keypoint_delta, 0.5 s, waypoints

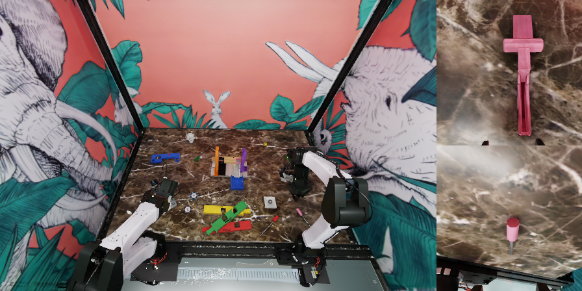R 380 775 340, 18 92 -33, 88 0 47, 38. L -253 830 331, -27 88 39, 85 3 52, 32. Camera 874, 1 77 64, 100 -1 0

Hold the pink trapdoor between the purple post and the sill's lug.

R500500500496500498504500502 L494526516507496509499498505
